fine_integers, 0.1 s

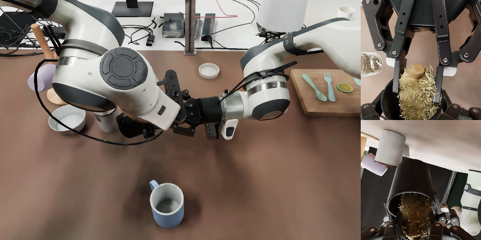R 454 82 151, -17 99 0, -95 -17 -27, 41. L 466 115 127, 48 3 -88, -84 -26 -47, 81. Camera -10 -3 676, 65 4 -76, 4 -100 -1
45385,8211,15134,-14347,9017,11303,4087,46605,11514,12715,-21971,16705,-5352,8128

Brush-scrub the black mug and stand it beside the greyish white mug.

45280,8331,15495,-12573,11523,12284,83,46579,11483,12728,-21962,16715,-5363,4130
